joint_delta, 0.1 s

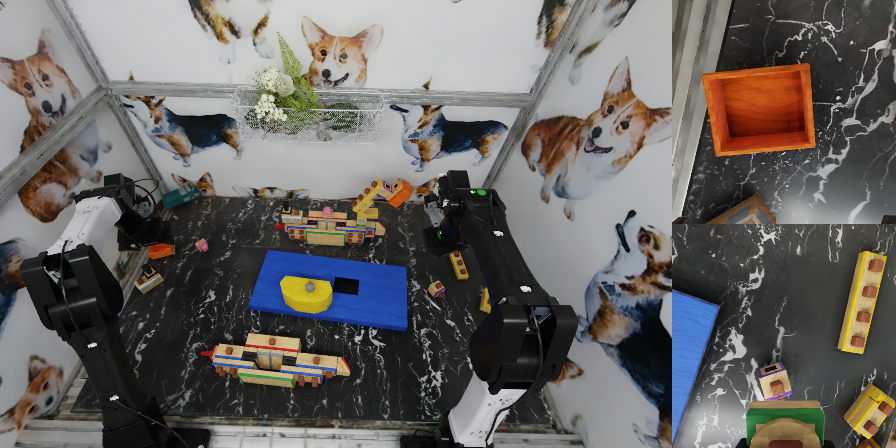R joints -1 104 103 -71 6 -15, 407 -321 194, 29 -11 -95, 24 -95 19, 30. L joints 21 128 116 -63 1 3, 465 470 99, 25 6 -97, 30 -95 1, 84. Camera -49 -51 803, 65 0 -76, 2 -100 2

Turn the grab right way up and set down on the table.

R577377474508489439470 L507574580497486459499
